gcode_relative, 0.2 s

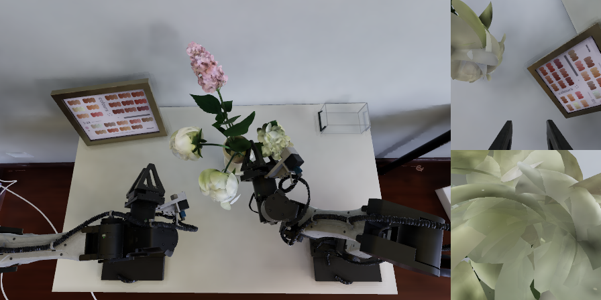R 242 -51 211, 99 17 4, 14 -71 -69, 35. L 174 220 225, 99 -1 -11, -8 60 -80, 36. Camera -4 -2 910, 32 4 -95, 0 -100 -4

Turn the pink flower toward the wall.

T1 G91 G1 X-26.8 Y-4.8 Z-1.0 A0.0 B0.2 C0.1 S35.8
T2 G91 G1 X0.0 Y0.0 Z0.0 A0.0 B0.0 C0.0 S36.3
